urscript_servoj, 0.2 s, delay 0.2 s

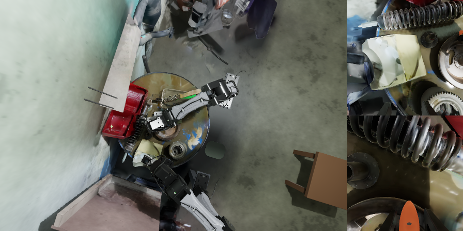R joints 43 118 88 -38 10 21, 361 -1 51, 37 13 -92, 35 -94 1, 32. L joints -28 72 67 -56 -6 -11, 281 186 194, 47 -12 -87, -27 -96 -1, 36. Camera 253 -5 1177, 2 -5 -100, -96 -30 0
servoj([0.7564, 2.0628, 1.5361, -0.6608, 0.1658, 0.3610]) # right
rq_move(165) # right
servoj([-0.4819, 1.2576, 1.1756, -0.9806, -0.0964, -0.1858]) # left
rq_move(156) # left

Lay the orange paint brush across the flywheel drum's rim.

servoj([0.7623, 1.7965, 1.4466, -0.8293, 0.1754, 0.3671]) # right
rq_move(166) # right
rq_move(154) # left
